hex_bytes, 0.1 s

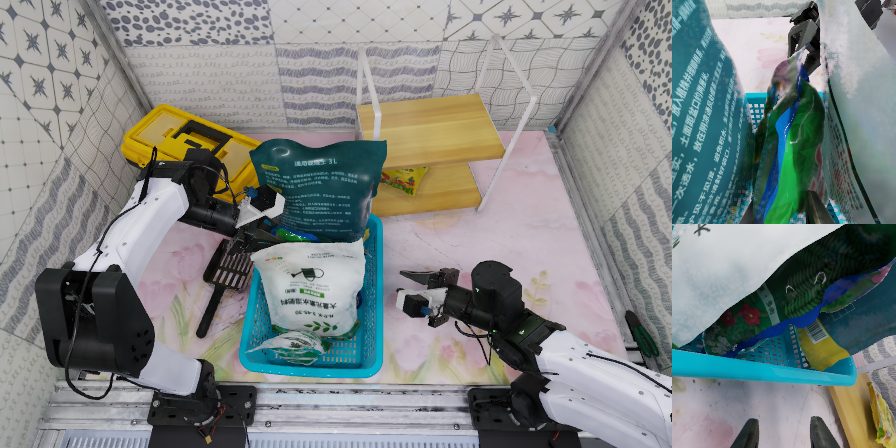R 115 719 331, -77 36 52, 18 -67 72, 34. L -112 627 379, 86 50 -8, -9 0 -100, 26. Camera 842, -2 84 55, 100 3 0

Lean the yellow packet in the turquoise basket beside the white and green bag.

75E8678307D27857A09E0800800800800800800C2A
